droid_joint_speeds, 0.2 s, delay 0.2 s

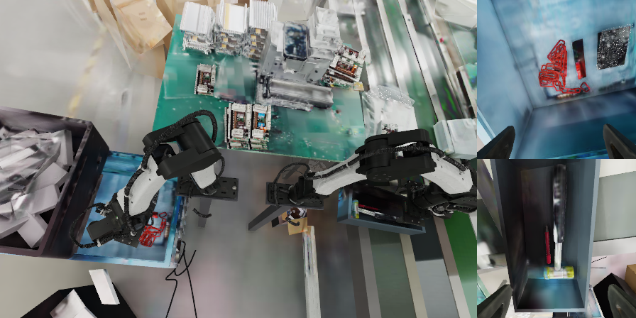R joints -95 100 78 -64 1 3, -29 -482 103, -1 -6 -100, -99 14 1, 93. L joints 127 96 41 -31 5 51, -140 364 -24, 3 10 -99, 97 -24 1, 89. Camera -263 169 875, 40 -12 -91, 6 -99 16

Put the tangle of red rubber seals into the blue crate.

[0.00, 0.00, 0.00, 0.00, 0.00, 0.00, 0.00, -0.02, 0.00, 0.00, -0.01, 0.00, -0.01, 0.05]
